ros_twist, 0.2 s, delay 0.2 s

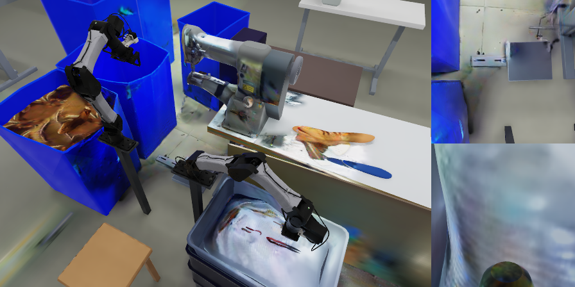R -46 -716 -35, 26 -1 -96, -96 2 -26, 28. L 271 267 306, 47 -3 -88, -2 -100 2, 92. Camera -596 -645 1021, 59 30 -75, 45 -89 0

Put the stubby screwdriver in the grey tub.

right_twist: {linear: {x: -0.004, y: 0.003, z: -0.035}, angular: {x: 0.01, y: 0.00, z: 0.00}}
right_gripper: {position: 0.022}
left_twist: {linear: {x: 0.000, y: 0.000, z: 0.000}, angular: {x: 0.00, y: 0.00, z: 0.00}}
left_gripper: {position: 0.092}
